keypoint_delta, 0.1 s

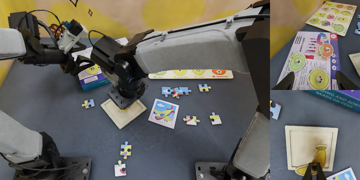R -42 512 292, -14 98 16, 74 0 67, 9. L -169 459 432, 71 54 45, 50 7 -86, 73. Camera 564, -2 84 54, 100 3 0

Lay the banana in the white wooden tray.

R497498501503500504495500498 L500500500503501496498500504
